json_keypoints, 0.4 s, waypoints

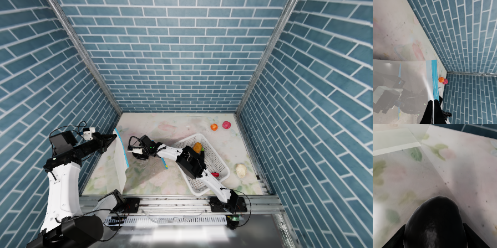R 306 279 36, 13 77 -63, 98 0 20, 64. L 286 325 285, 80 -45 -40, 24 -37 90, 3. Camera -57 -61 801, 64 -1 -77, -1 -100 1
{"right": {"points": [290.8, 186.4, 111.4, 264.9, 278.6, 27.7, 347.4, 278.6, 44.7]}, "left": {"points": [190.0, 378.8, 333.0, 289.0, 321.0, 295.7, 283.5, 329.5, 275.1]}}

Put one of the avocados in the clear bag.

{"right": {"points": [288.6, 193.4, 115.8, 279.4, 289.6, 41.5, 322.1, 290.4, 50.0]}, "left": {"points": [190.1, 378.7, 333.1, 288.7, 321.5, 294.4, 283.9, 328.9, 276.4]}}
